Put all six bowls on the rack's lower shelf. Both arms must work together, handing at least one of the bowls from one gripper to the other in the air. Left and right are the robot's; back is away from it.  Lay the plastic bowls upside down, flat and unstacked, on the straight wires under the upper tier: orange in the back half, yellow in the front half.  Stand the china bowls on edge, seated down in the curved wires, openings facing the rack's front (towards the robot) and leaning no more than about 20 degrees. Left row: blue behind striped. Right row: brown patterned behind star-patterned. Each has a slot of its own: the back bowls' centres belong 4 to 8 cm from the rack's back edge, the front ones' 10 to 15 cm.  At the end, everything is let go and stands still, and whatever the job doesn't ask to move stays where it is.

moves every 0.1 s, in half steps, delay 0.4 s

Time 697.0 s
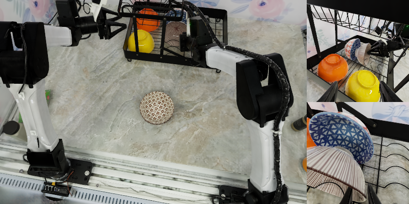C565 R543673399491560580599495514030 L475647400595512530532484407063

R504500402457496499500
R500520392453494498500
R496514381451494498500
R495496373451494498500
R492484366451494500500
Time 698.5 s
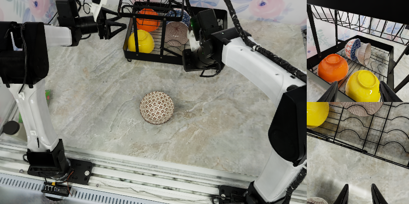C565 R537658354485592536598509520036 L475647400595512530532484407063

R480504380444494491500
R493512398452496492500
R500512403456496491500
R506506412460498490500
R500504417462496490500
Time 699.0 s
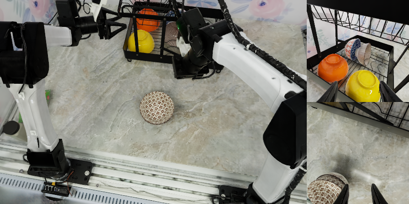C565 R527654341482597518596514522036 L475647400595512530532484407063

R499504421462496492500
R504504424464496492500
R508502428466496491500
R509498430468496491500
R509498432470496491500
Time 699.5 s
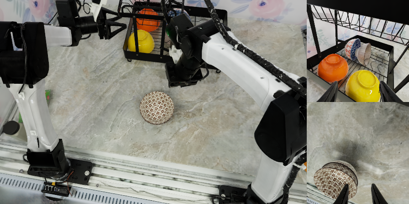C565 R523656333483598505596516522036 L475647400595512530532484407063

R509498432470496491500
R513498435470498493500
R517498442474498492500
R517496446476498492500
R520496448476498492500
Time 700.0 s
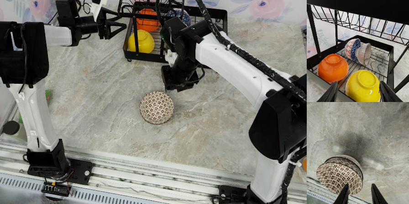C565 R521656329483599498596517522036 L475647400595512530532484407063

R520496450476498492500
R518496450478498491500
R519498454480498491500
R518498461483498493500
R515498467487498494500
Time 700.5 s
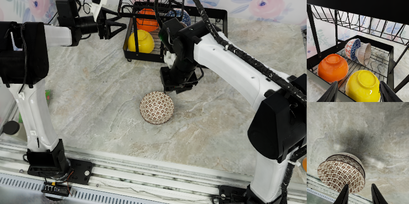C565 R521656328483598496596518521036 L475647400595512530532484407063

R514498475489498494500
R510498484493500495500
R507498491
hold
hold
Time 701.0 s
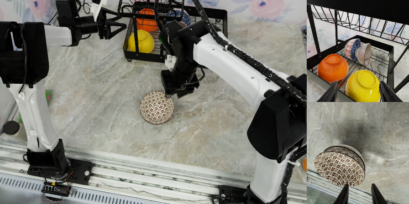C565 R522656323485598489596517520036 L475647400595512530532484407063

hold
hold
hold
hold
hold
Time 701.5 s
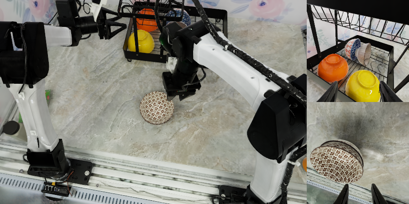C565 R523656322487598486597516520036 L475647400595512530532484407063

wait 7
R500518502503500504500
R500534500505500507500
R503542495505498507500
R501532496506498509500
R495514505508498511500
R493506505508500511500
R494506503506500509500
R498506498505500507500
R497506496503500508500
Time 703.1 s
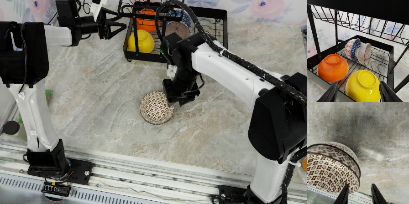C565 R523664321486598486596516520036 L475647400595512530532484407063

R495506497503500506500
R495502497503500506500
R497498496503500506486
R499498492501500504486
R499494492501500504493
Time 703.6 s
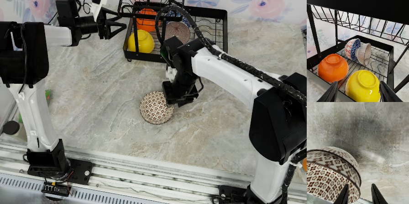C565 R523668321485598488596518521036 L475647400595512530532484407063

R499492492
R499492492
R501492492
R499492494501500504478
R499494496500500502478
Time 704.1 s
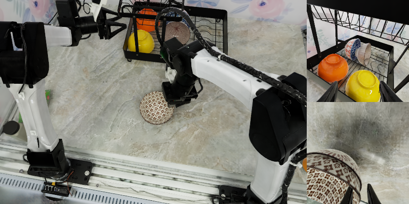C565 R523669321484598489596518521022 L475647400595512530532484407063

R500496498500500502493
R504504499
R502504500
R502504500
R502504500
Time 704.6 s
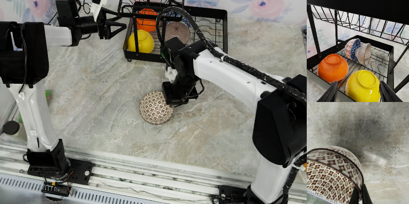C565 R522667320482598490596520521005 L475647400595512530532484407063

R502504500
R502504500
R502504500
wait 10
R502490500
R502476500
R502458500
R502440502
R498442502
R496452503
R496466503
R494468503
R493470507
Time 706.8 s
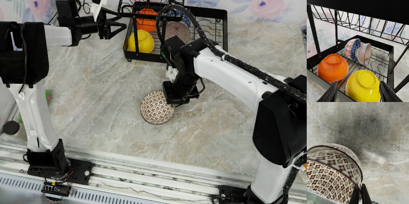C565 R523664320483598489596519521005 L475647400595512530532484407063

R491470508505500505496
R491472508505500505496
R493478505
R496484501
R496490499
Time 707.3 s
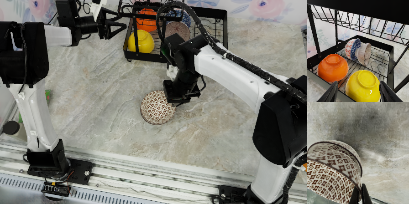C565 R523662320484598488596518521005 L475647400595512530532484407063

R498492498
R496494501
R496498501
R496500501
hold
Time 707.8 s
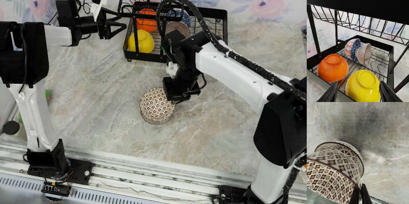C565 R523660321483598489596519521005 L475647400595512530532484407063

hold
R498476502
R500450502
R516422522511494494496
R536412537520490487496
R559432551529488477496
R574456557532488470496
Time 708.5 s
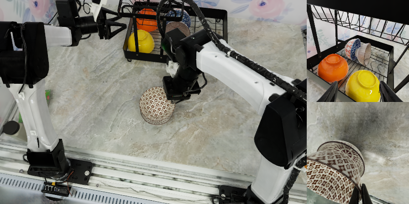C565 R522656321482598491596520521005 L475647400595512530532484407063

R574482555527490469496
R573484561529488469496
R571478571536486470496
R562478569534488474496
R566476578538488473496
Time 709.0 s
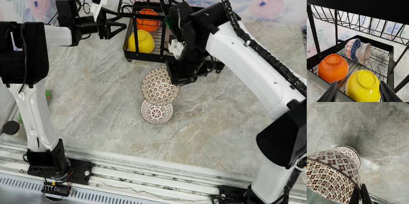C565 R528642330488599505595510529005 L475647400595512530532484407063

R565468586542488475496
R557468584541488477496
R559466587545488476496
R562464591546488474496
R557468586545490476496
